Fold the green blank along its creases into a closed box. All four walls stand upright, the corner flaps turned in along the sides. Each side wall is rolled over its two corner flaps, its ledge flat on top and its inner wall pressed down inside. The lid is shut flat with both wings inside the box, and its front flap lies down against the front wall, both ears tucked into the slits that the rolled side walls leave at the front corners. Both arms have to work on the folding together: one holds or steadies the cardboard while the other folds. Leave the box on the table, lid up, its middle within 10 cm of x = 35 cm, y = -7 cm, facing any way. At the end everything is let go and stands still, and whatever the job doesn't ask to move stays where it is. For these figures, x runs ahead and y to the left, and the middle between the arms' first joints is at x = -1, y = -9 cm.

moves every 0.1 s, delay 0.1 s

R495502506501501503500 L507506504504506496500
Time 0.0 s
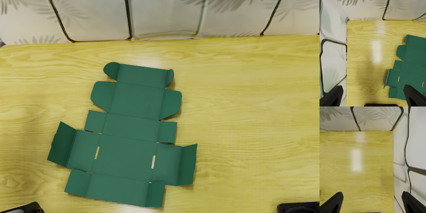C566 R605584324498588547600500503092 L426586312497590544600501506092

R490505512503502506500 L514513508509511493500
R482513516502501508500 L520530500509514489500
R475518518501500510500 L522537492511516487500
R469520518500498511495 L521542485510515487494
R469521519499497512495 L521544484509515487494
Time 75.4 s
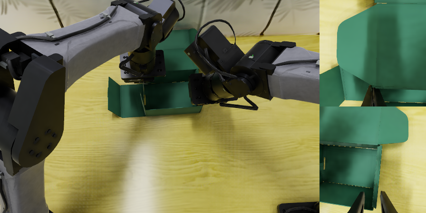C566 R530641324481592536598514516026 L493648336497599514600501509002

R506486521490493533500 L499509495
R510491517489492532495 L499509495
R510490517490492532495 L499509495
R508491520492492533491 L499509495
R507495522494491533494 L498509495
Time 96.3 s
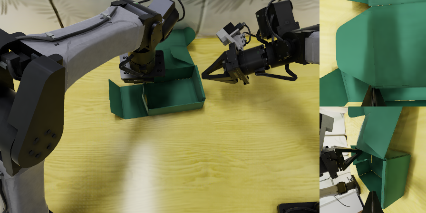C566 R530638332415552499552585507000 L493648336497599514600502509002

R494505493499498503500 L499508496
R495507495500498504500 L499508496
R495512494499498503500 L498508494
R495517494498498503500 L497509493496500500498
R496520492496498502500 L497507493496500501498
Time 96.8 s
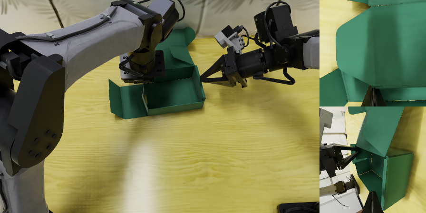C566 R530639331414551500551585509000 L493648336497599515600501509002

R497523490494498502500 L496505493495500501498
R497523488493498501500 L497502495496500501498
R498522487492498501500 L498500497496500500498
R497519488492498501500 L499500499497500500498
R497518489492498501500 L500500500498500499498
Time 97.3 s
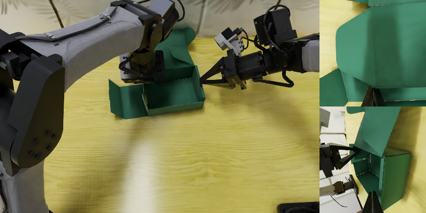C566 R530641331414551500551585510000 L493648336497599515600501509002

R497518490492498501500
R497518490493498501500
R497517490493498501500 L501500499498500500514
R497514490494498501500 L501500500498499499511
R497508492496499501500 L501494499500497498521
R499507493496499500500 L501484499503495497512
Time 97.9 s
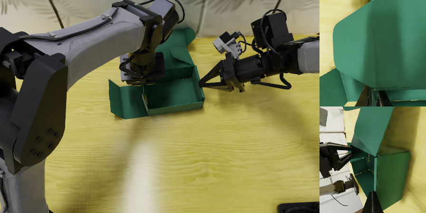C566 R529643330413550498550586508000 L493650335497599512600502509016

R499507494496500499500 L501472498506493496507
R500507495496500498500 L501462495508492494500
R502506497497501497500 L505455499511494491500
R503506498498501497500 L509454502513497489500
R503505499498501497500 L508461505516500485500
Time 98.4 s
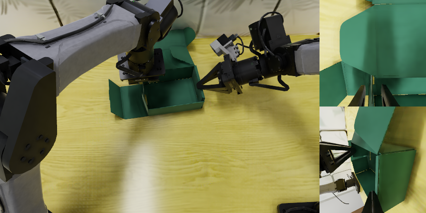C566 R528644329412548496548588508000 L493644334500599516599497514025

R503505499498501497500 L506470507518502482500
R503505499498501497500 L494471504521502479500
R503505499498501498500 L487465506525502475500
R503505499498501498500 L476462505527501475505
R503504499498501498500 L472461505528500477505
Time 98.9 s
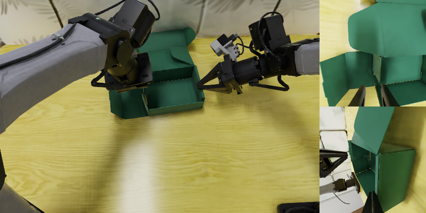C566 R528644329412548496548588508000 L488640329517595526597479513026

R503504499 L474475504526500483507
R503504499 L474490504522499489505
R502504499 L479502503516498494508
R502503499 L482507503512497498506
R502503499 L491499504510498498506
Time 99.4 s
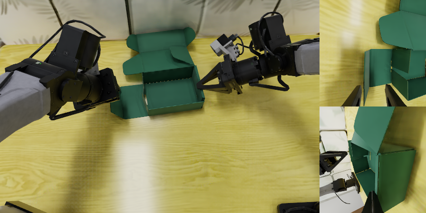C566 R528644329412548496548588507000 L474643323526589539593466516038

R502504499 L495492504508498498500
R502503499 L498484509510499498500
R502503499 L499482510510499498500
R502503499 L499483510510499498500
R502503499 L499484510510499498500
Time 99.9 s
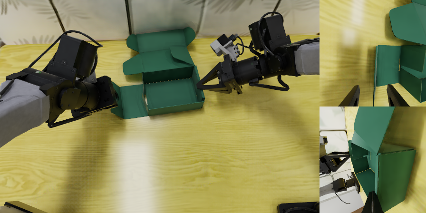C566 R528644329412548496548588507000 L472646321525589538593467517043

R502503499 L499484510510499498500
R502503499 L499484510510499498500
R502503499 L500485510509499498500
R502503499 L500491508506499499500
R502503499 L499497505503500500500
R502503499 L499500502
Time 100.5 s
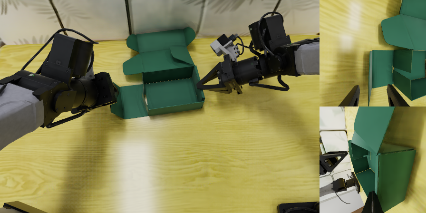C566 R528644329412548496548588507000 L472642323527585544592463515043

R502504499
R502503499
R502503499
R502504499
R502503499 L502500505502500498500
R502503499 L505500510505499496500
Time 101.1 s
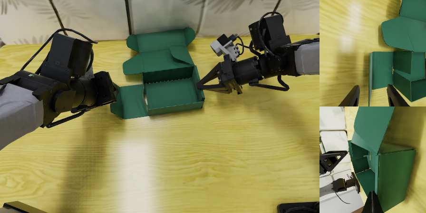C566 R528644329412548496548588507000 L472642323527585545592463514043

R502503499 L507505512505499495500
R502503499 L507509512504499495500
R502503499 L507515510501499495500
R502504499 L506520507499499496500
R502504499 L504522502497499497490
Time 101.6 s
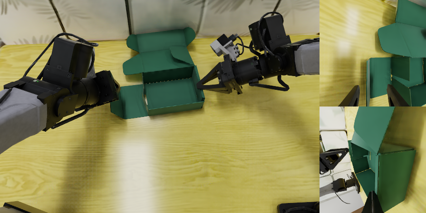C566 R528644329412548496548588507000 L473644326529581551591461512043

R502503499 L503520500496499498490
R502503499 L502515498495499498487
R502503499 L501513495494499498492
R502503499 L501510495495499498492
R502503499 L501510495495499498500
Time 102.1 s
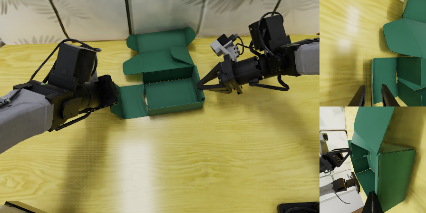C566 R528644329413548496548588507000 L473648326528582549591461513025

R502503499 L501509496495499498500
R502503499 L502508496495499498500
R502503499 L502508496495499498500
R502504499 L502508496495499498500
R502503499 L499509494494498499489
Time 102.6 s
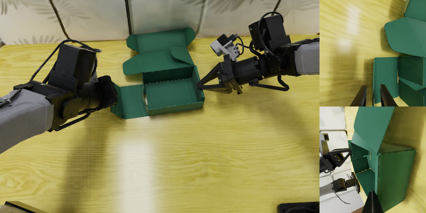C566 R528644329413548496548588507000 L473649326528583549591462513022

R502504499 L497509493494498501489
R502503499 L495505491494498503483
R502503499 L494503489493497505488
R502503499 L495497490493497507500
R502503499 L494492490492496510500
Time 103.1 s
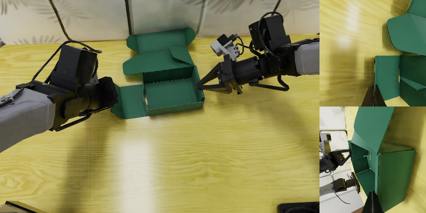C566 R528644329412548496548588507000 L473650325528584546591461515002

R502503499 L494487492493495511500
R502504499 L496485493493494511500
R502503499 L497484493494494510498
R502503499 L499482495495494509498
R502504499 L501483495495494508498
